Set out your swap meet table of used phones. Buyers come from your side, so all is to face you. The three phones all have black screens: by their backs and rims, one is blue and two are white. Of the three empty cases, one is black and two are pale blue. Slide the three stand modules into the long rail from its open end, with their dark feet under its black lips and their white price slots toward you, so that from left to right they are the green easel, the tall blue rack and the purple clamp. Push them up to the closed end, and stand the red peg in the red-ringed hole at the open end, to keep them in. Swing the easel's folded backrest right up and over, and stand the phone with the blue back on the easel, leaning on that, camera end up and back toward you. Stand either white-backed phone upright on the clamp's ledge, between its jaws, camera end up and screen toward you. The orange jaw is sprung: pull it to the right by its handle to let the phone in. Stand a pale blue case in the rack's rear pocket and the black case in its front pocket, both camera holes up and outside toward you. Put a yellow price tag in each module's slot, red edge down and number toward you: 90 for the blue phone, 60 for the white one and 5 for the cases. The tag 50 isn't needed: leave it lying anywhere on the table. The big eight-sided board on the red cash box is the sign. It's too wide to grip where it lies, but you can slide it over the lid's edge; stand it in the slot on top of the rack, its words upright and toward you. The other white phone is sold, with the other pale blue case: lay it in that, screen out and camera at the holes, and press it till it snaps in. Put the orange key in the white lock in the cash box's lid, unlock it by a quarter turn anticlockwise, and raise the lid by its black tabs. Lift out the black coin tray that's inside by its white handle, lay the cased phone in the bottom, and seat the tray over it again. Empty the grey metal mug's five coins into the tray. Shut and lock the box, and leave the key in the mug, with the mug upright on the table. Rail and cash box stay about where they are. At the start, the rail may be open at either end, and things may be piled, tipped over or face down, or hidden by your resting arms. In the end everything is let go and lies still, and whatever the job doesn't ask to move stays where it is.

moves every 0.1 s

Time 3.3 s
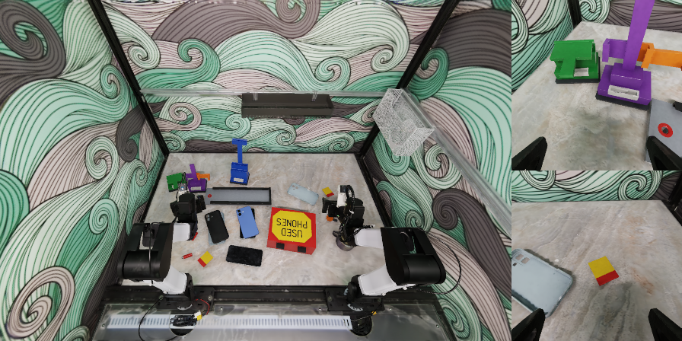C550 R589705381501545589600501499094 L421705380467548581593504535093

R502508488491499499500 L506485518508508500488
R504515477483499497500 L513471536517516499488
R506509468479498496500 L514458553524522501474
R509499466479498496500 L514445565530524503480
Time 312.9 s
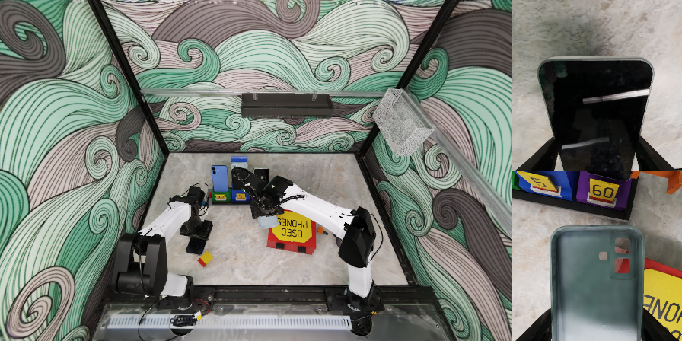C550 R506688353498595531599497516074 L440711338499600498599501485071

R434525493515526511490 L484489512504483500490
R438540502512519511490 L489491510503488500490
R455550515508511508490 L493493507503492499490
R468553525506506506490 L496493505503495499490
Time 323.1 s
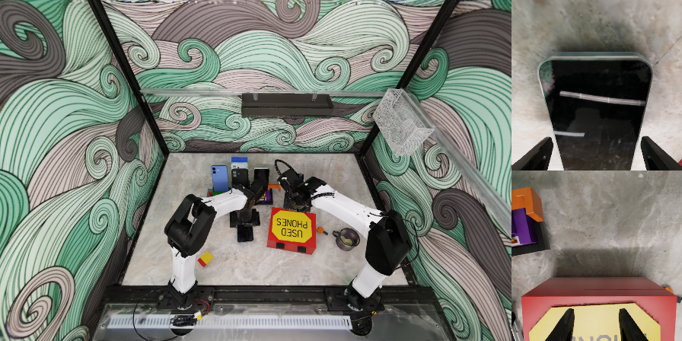C550 R540694365506593536599500483041 L487720353498600501600501509082

hold
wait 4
L498493498
L497485496498500501500
L498485498499500501486
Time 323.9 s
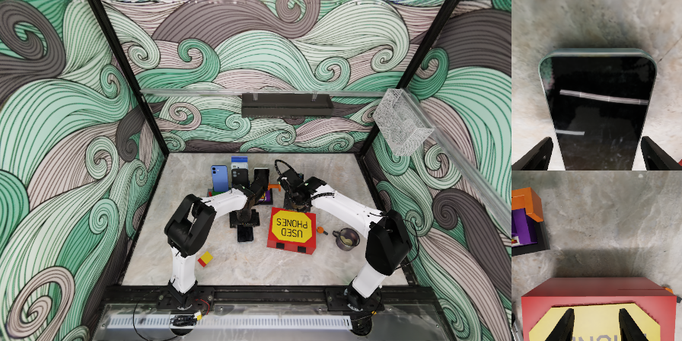C550 R540694365506593536599500483041 L487720352498600499600502509079

L500484501500500500486
L502485504502500499484
L502486504502500499491
L501487504502500499487
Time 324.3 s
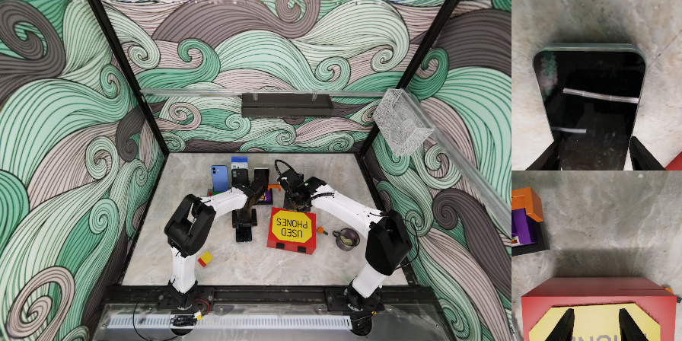C550 R540694365506593536599500483041 L487719351499600498600502509058

L501487504502500499491
L501488505503500499486
L502488507504500499491
L501492505503500499495
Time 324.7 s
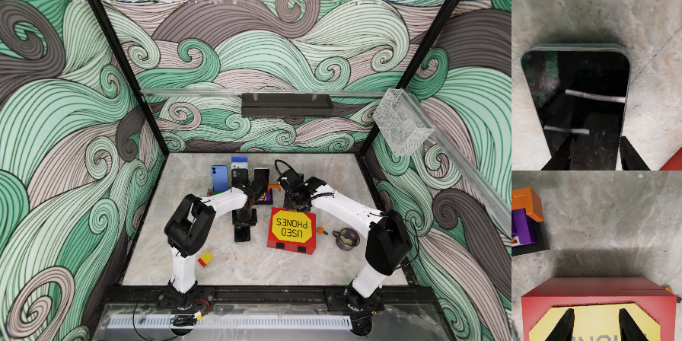C550 R540694365506593536599500483041 L488719352499600498600501509043

L500495504
L499498504
L499499503502500500500
L499499503
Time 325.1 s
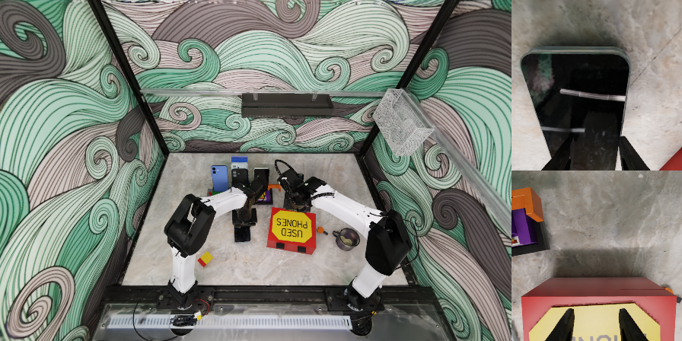C550 R540694365506593536599500483041 L488719352500600499600501509043

L499499502
L499499502
L499499502
L499499502
L499499502
L499499502
L499499502
hold
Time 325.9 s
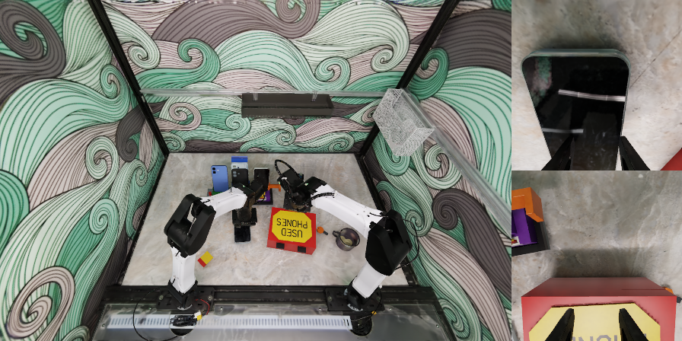C550 R540694365506593536599500483040 L488719353499600499600501509043

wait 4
L499500500
hold
hold
hold
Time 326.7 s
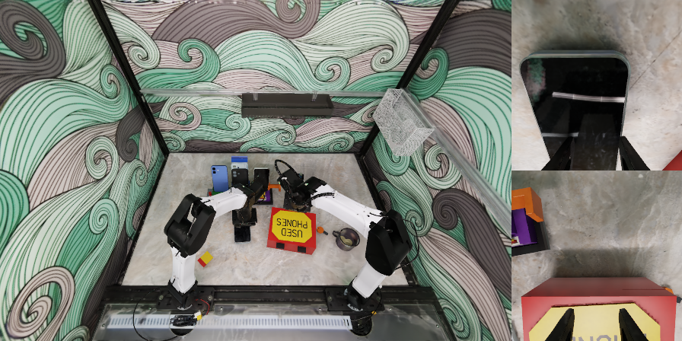C550 R540694365506593536599500483040 L488719353499600500600501509043

L499506500
L500507500
L500510500
L500511500
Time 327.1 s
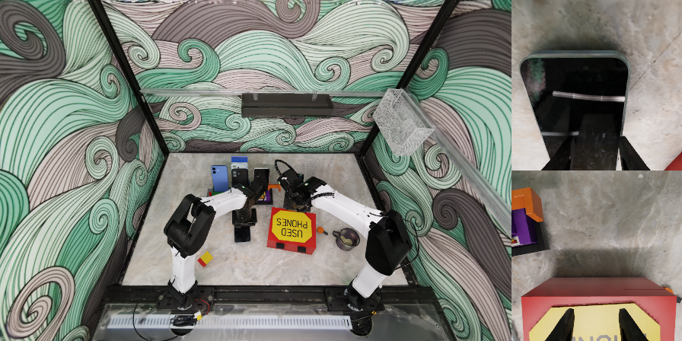C550 R540694365506593536599500483040 L488719353500600500600500509043

L500513500
L499515499
L499516500
L500515500
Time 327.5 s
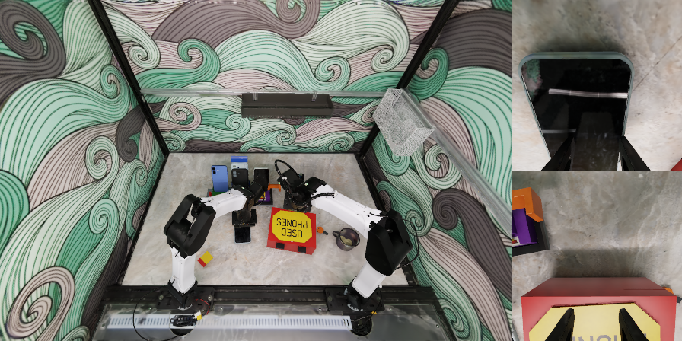C550 R540694365506593536599500483040 L487720353500600501600500509043

L500515499
L499516498
L499518498
L499519498
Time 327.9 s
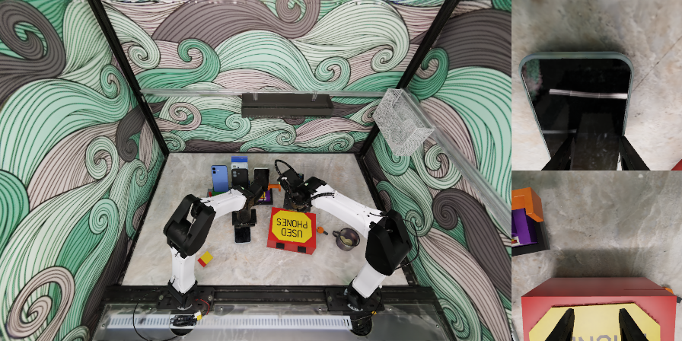C550 R540694365506593536599500483040 L487720353500600501600500509043

L500500500500500500500
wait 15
R496510502502500501500 L499485499500502501500
R492519504503500503500 L496469497500505503500
R494524501502500502500 L498458498510516502500
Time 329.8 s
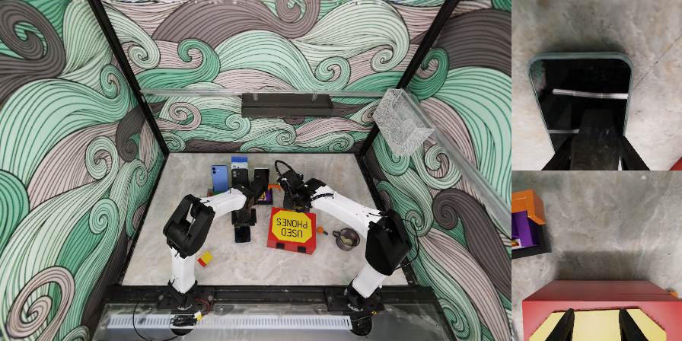C550 R539696365505592538599502483040 L487718353499600502600501506043

R497523497500500500500 L502451499519527500500
R499519496499500499500 L499453489526538501500
R501519495498501498500 L498462480528545504500
R502516496498502498500 L494471473528546508500
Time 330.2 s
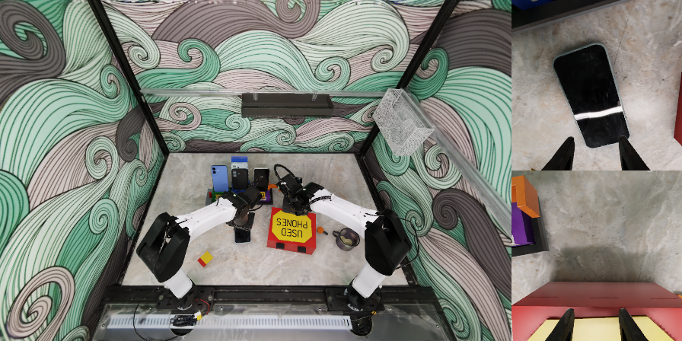C550 R539700365505592538599502484040 L484706348502597525596506473043

R502513496498502499500 L493474473529544510500
R500509490 L497474474531541511500
R499508483 L501473475533539511500
R499507477 L509474477535538511500
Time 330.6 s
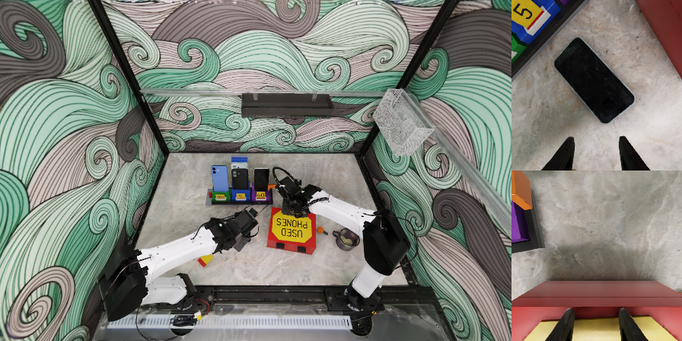C550 R539701363506592539599500483040 L482700335508587549574528439043

R498504474 L514475478536536511500
R499505471497502501500 L525475479537534509500
R500505471497503500500 L532474479538533508500
R501506472496502500500 L543474478539530505500
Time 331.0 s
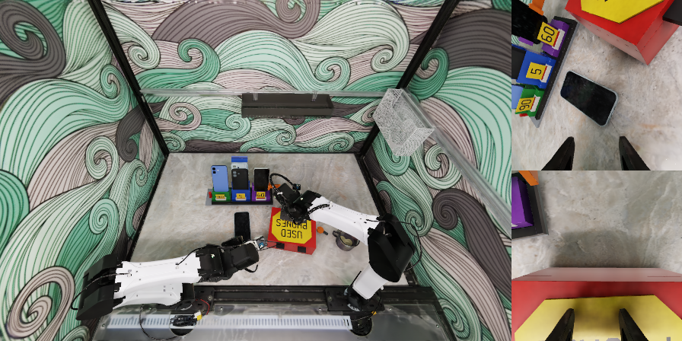C550 R537701357505592540599501484040 L489696325524568569539558429043

R502506473496501499500 L550474475539529502500
R504506479496501499500 L553478475536525500500
R505506484496501499500 L553483476533522498500
R506506488496502499500 L546487482526517497495
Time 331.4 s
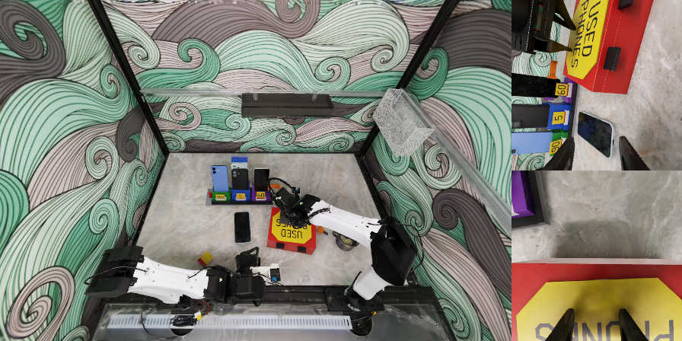C550 R536701354505592540599501484040 L503697316543547577511582444041

R506506489496501499500 L540488486520514496495
R506506489496501499500 L535484490516511494500
R506506489496501499500 L533485491514510494500
R506506489496501499500 L532487492513509494500
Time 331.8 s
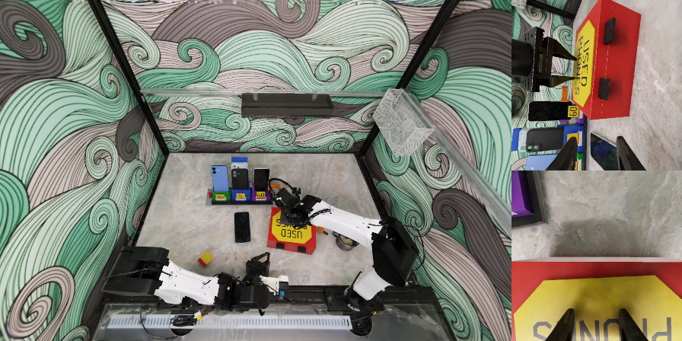C550 R536701353505592540599502483040 L512697313551536578502590457038

R504506491496501499500 L531488493512509494500
R503506493496500499500 L531488494511508494500
R502505494497500499500 L530488496511507493500
R502505494497500499500 L530490497510506494500
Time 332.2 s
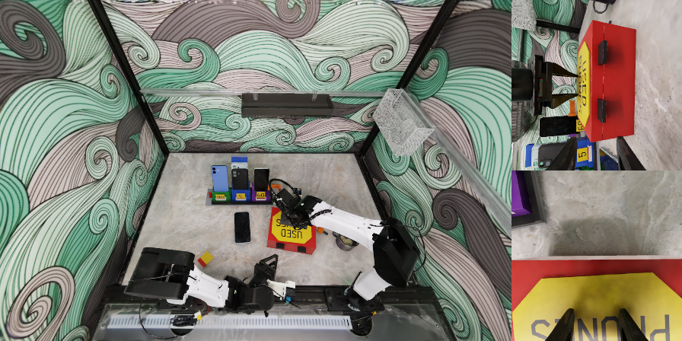C550 R537701353505592540598502482040 L519700312556529578495595468038

R502505495497500499500 L529492499509506495500
R502505495497500499500 L525493499507504495500
R502505495497499499500 L521493499504503495500
R502505495497499499500 L518489497502502493500
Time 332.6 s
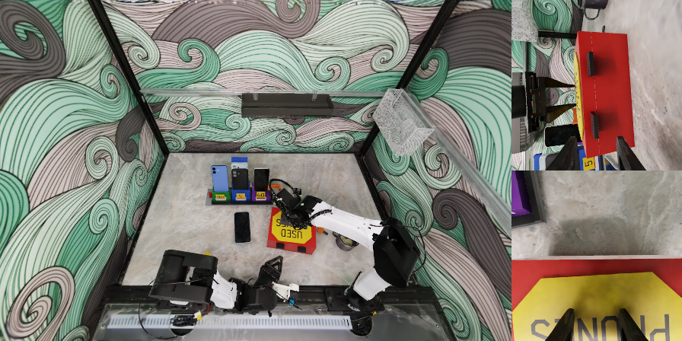C550 R537701353505592540598502482040 L523703313557526578489596476038

R502505495497499499500 L514486497500502492500
R501505495497499499500 L512486497499502492500
R501505495497499499500 L511487497499501492500
R501505495497499499500 L511487497499501493500
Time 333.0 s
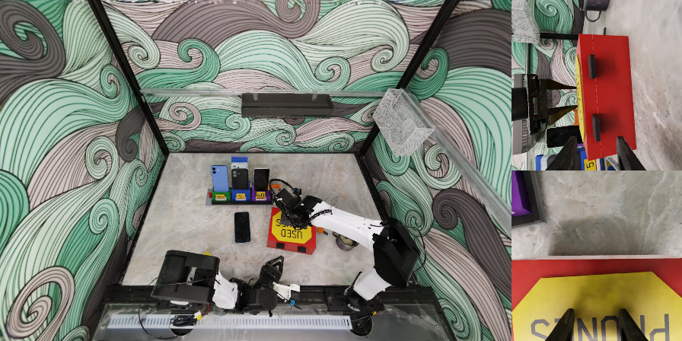C550 R537701353505592540598502482040 L524703313558525578490597477038

R501505495497499499500 L511487497499501492500
R502505495497499499500 L509489498499501494500
R501505495497499499500 L506494498499501496500
R501505495497499499500 L503497498
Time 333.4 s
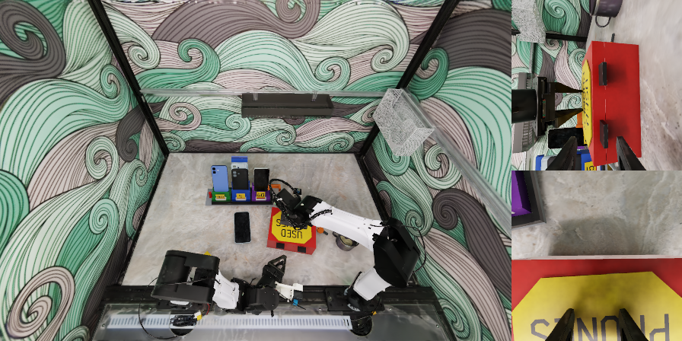C550 R537701353505592540598502482040 L526700312559522578495597476038

R501505495497499499500 L502499498
R501505495497499499500
R501505496497499499500
R502497498498499499500
R503490501499499499500
R504490512498498499500
R503491524
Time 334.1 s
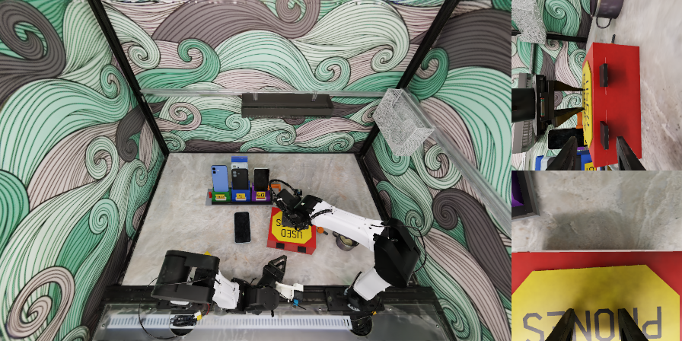C550 R538701351507593535598499483040 L526700312559522577495597476038

R500491526
R497491532503498501500
R496492532504497501500
R495492534505498501500
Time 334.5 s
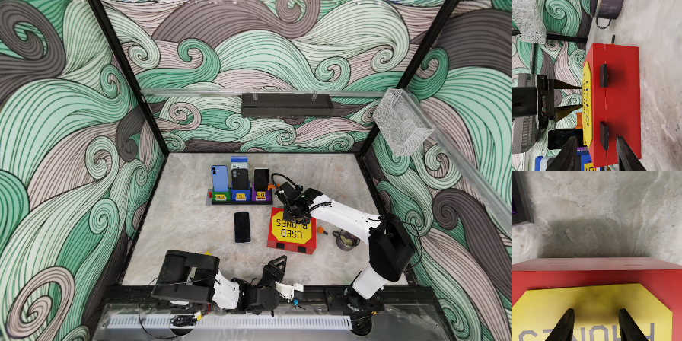C550 R540701356508594532598498483040 L526700312559522577495597476038

R496492532505498502500
R494494529506499502500
R493497526507499503500
R493498524508500502500
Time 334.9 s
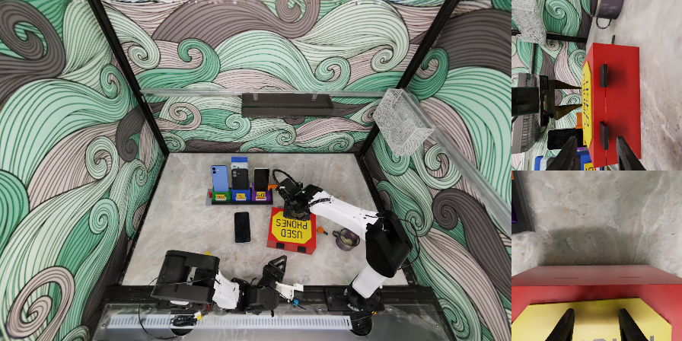C550 R540701358507595532598498483040 L526700312559522577496597476038

R493501521507500502500
R494503518506499501500
R495505516505499501500
R496505515505499500500
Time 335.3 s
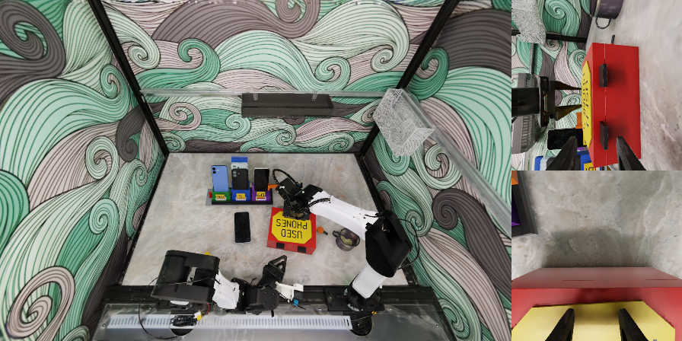C550 R540701359507594532598499483040 L526700312559522577495597476038

R496505515505499500500
R496505515505499500500
R496505515505499500500
R496505515505499500500
R496505515505499500500
R496505515505499500500
R496505515505499500500
R496505515505499500500
R497497512504500500500
R499490508502500500500
R499491511503500500500
R499492515504500500500
R498494519506500501500
R497494521507500501500
R497494521507500501500
R497494521507500501500
R497494521507500501500
R497494521507500501500
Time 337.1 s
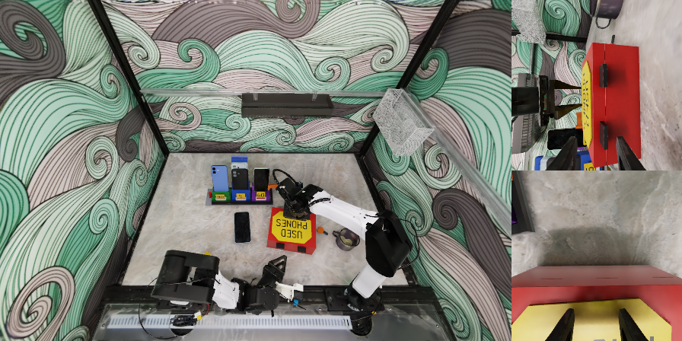C550 R540701359507595531598498482040 L526700312559522577495597476038

R497494521507500501500
R497494519506500501500
R497494515505500500500
R498495509504499500500
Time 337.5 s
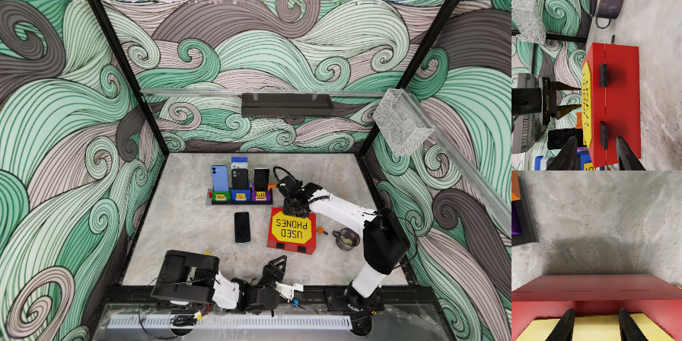C550 R540701362507594534598499482040 L526700312559522577495597476038

R498494506504499500500
R498495505503500500500
R499495503
R499496502
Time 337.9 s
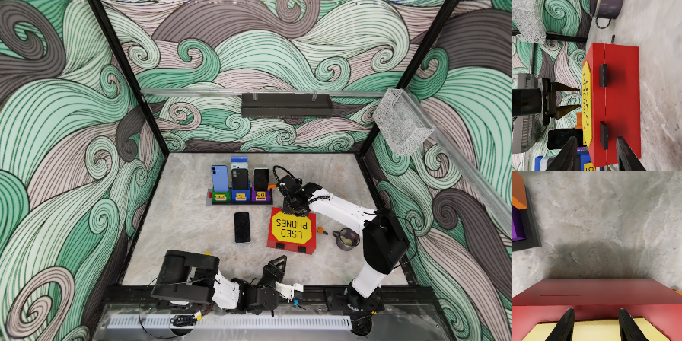C550 R540701364507593536598499483040 L526700312559522577495597476038

R499497500
R499498500
hold
hold
hold
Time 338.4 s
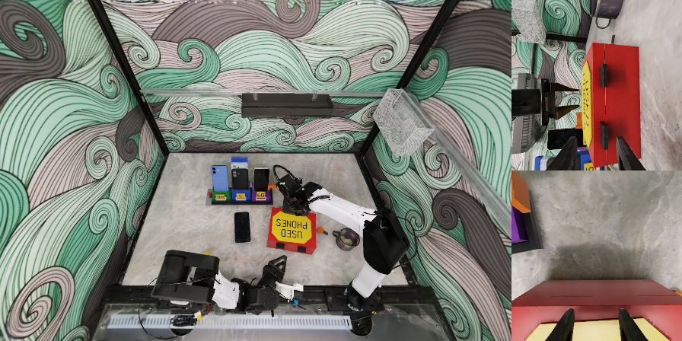C550 R540700364507593536598499483040 L526700312559522577495597476038

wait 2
R500503498
R500506498
R500506498
R500508498
R501511497
R502511497
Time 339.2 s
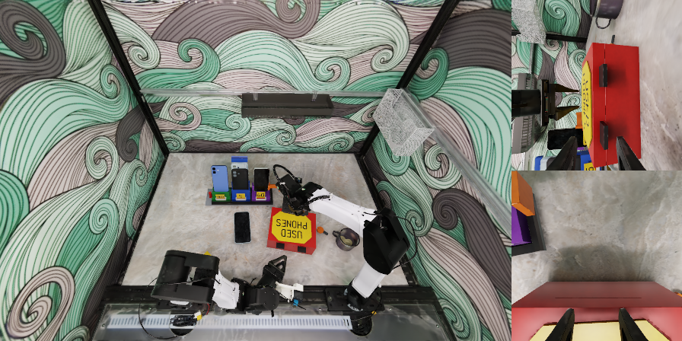C550 R539700365506593537598500483040 L526700312559522577495597476038

R503511496
R502509496
R503509496
R503509495
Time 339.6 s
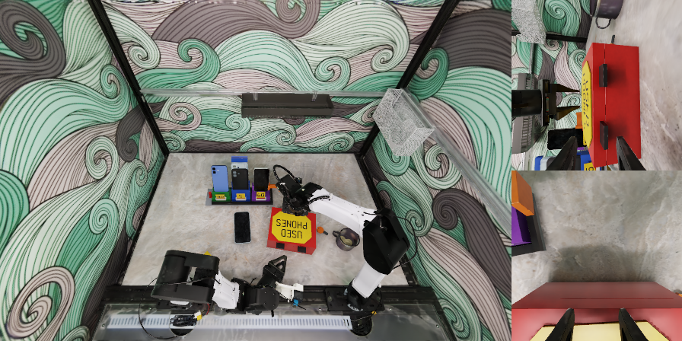C550 R539701365506592538598501483040 L526700312559522577495597476038

R503509496
R502508496
R501504498
R500503499
